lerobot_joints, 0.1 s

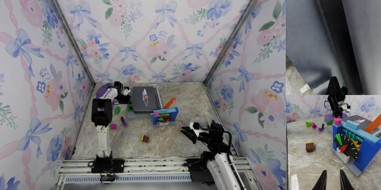R joints -8 28 12 -21 -63 -34, 180 -180 157, 49 83 -26, 86 -51 0, 23. L joints -4 128 99 -49 32 7, 466 187 60, 15 -54 -83, -29 -83 49, 0. Camera -116 85 900, 62 -1 -78, -1 -100 0
{"right_j1.pos": -8.1, "right_j2.pos": 27.5, "right_j3.pos": 12.0, "right_j4.pos": -20.6, "right_j5.pos": -62.9, "right_j6.pos": -33.9, "right_grip.pos": 25, "left_j1.pos": -4.0, "left_j2.pos": 128.0, "left_j3.pos": 99.4, "left_j4.pos": -49.0, "left_j5.pos": 31.9, "left_j6.pos": 7.0, "left_grip.pos": 0}

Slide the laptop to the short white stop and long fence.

{"right_j1.pos": -8.1, "right_j2.pos": 27.5, "right_j3.pos": 12.0, "right_j4.pos": -20.6, "right_j5.pos": -62.9, "right_j6.pos": -33.9, "right_grip.pos": 25, "left_j1.pos": -4.6, "left_j2.pos": 129.0, "left_j3.pos": 98.4, "left_j4.pos": -46.8, "left_j5.pos": 31.8, "left_j6.pos": 6.3, "left_grip.pos": 0}
